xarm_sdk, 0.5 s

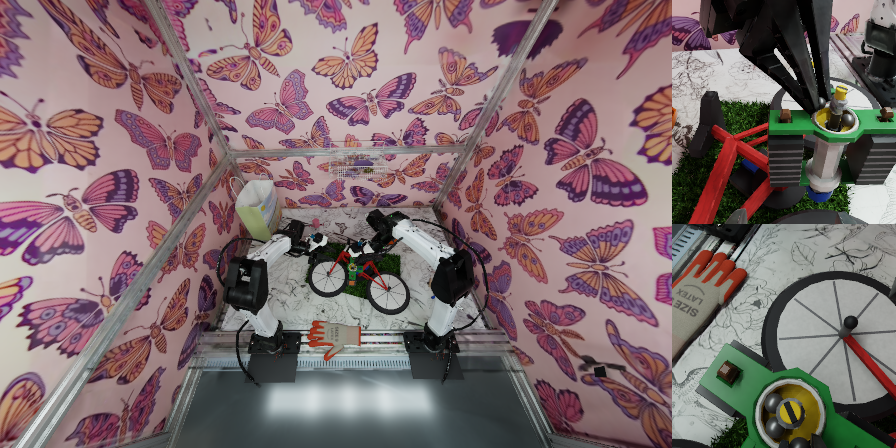R 250 -25 196, -34 64 -69, 89 46 0, 9. L 285 79 199, -14 -96 -25, -99 15 0, 41. Camera -116 49 883, 64 1 -77, 0 -100 -2
right.set_servo_cartesian([249.9, -25.4, 196.3, -179.8, -46.5, 117.4])
right.set_gripper_position(80)
left.set_servo_cartesian([285.3, 78.9, 199.1, 179.9, -75.8, -98.4])
left.set_gripper_position(370)

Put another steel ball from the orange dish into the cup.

right.set_servo_cartesian([248.7, -25.2, 199.0, -180.7, -46.2, 118.0])
right.set_gripper_position(45)
left.set_servo_cartesian([285.5, 79.0, 198.9, 179.7, -75.9, -98.2])
left.set_gripper_position(364)
